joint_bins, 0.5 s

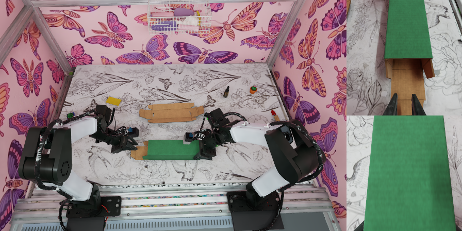R joints 27 88 36 -19 -31 -56, 212 -98 30, 1 59 -81, 100 -3 -2, 67. L joints -7 91 43 -40 45 86, 227 158 58, -5 -71 -70, -100 6 1, 18. Camera -156 9 877, 54 -2 -84, -4 -100 0

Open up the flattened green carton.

128 128 128 128 128 128 171 120 128 110 162 134 107 49
